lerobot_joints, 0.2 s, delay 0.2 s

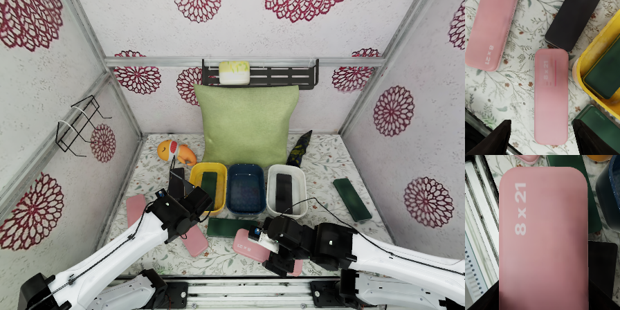R joints 66 66 52 -52 -2 -2, 100 -58 136, 15 38 -91, 94 -35 0, 76. L joints -39 66 54 -71 -24 -76, 191 240 137, 33 27 -90, 61 -79 -1, 65. Camera -57 58 793, 64 0 -77, -1 -100 0
{"right_j1.pos": 66.3, "right_j2.pos": 65.9, "right_j3.pos": 51.8, "right_j4.pos": -51.6, "right_j5.pos": -2.3, "right_j6.pos": -1.9, "right_grip.pos": 89, "left_j1.pos": -38.9, "left_j2.pos": 65.7, "left_j3.pos": 54.1, "left_j4.pos": -71.2, "left_j5.pos": -24.4, "left_j6.pos": -76.0, "left_grip.pos": 76}

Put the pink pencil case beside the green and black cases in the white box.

{"right_j1.pos": 64.0, "right_j2.pos": 66.1, "right_j3.pos": 51.9, "right_j4.pos": -51.6, "right_j5.pos": -2.0, "right_j6.pos": -1.1, "right_grip.pos": 75, "left_j1.pos": -40.5, "left_j2.pos": 66.3, "left_j3.pos": 52.6, "left_j4.pos": -69.3, "left_j5.pos": -26.8, "left_j6.pos": -77.7, "left_grip.pos": 100}
